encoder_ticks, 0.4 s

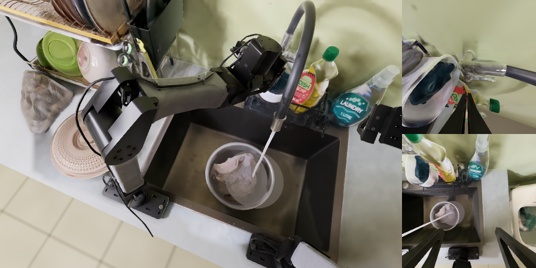R joints -13 76 99 -84 -5 -11, 274 -274 519, 47 -1 -88, -2 -100 0, 92. L joints -33 100 72 8 -7 -91, 463 -44 440, 85 -41 -34, 29 -18 94, 4. Camera -38 4 907, 41 16 -90, 37 -93 1
1899,2914,3175,1087,1992,1927,92,1671,3182,2864,2143,1972,1007,4

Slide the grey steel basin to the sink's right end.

1899,2914,3175,1087,1992,1927,92,1722,2958,2697,1875,2109,1189,23
